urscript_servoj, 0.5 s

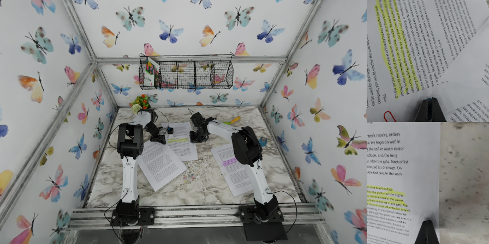R joints 32 135 104 -44 -9 28, 414 -9 16, 14 28 -95, 11 -96 -27, 2. L joints -6 137 109 -72 31 95, 405 183 30, -20 -48 -85, -97 18 14, 7. Camera -122 73 873, 63 -2 -77, -2 -100 0
servoj([0.5641, 2.3475, 1.8150, -0.7696, -0.1581, 0.4892]) # right
rq_move(250) # right
servoj([-0.0980, 2.3960, 1.9009, -1.2610, 0.5344, 1.6602]) # left
rq_move(236) # left

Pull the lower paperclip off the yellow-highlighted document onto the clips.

servoj([0.5558, 2.3614, 1.8018, -0.8162, -0.1138, 0.4881]) # right
rq_move(247) # right
servoj([-0.0816, 2.3657, 1.9189, -1.2544, 0.5064, 1.6570]) # left
rq_move(242) # left
